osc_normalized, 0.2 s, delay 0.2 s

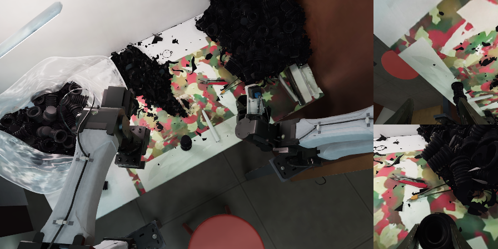R 240 -213 46, 86 -19 -48, -21 -98 2, 38. L 215 144 117, -16 -15 -98, 84 -54 -5, 58. Camera 51 91 798, 26 -13 -96, -45 -89 0

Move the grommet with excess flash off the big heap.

[-0.007, 0.014, 0.022, -0.019, 0.272, 0.073, 0.27, 0.000, 0.000, 0.000, 0.000, 0.000, 0.000, -0.26]
